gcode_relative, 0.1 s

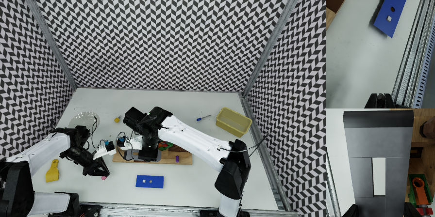R 193 16 178, 4 14 -99, 100 -3 3, 52. L 142 192 88, -22 -63 -74, -77 -35 53, 10. Camera -110 -51 817, 65 2 -76, 4 -100 1

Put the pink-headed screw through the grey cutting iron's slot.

T1 G91 G1 X-6.4 Y-1.4 Z-10.1 A-0.6 B0.2 C0.4 S11.2
T2 G91 G1 X0.3 Y0.1 Z0.4 A0.0 B0.0 C0.0 S0.0
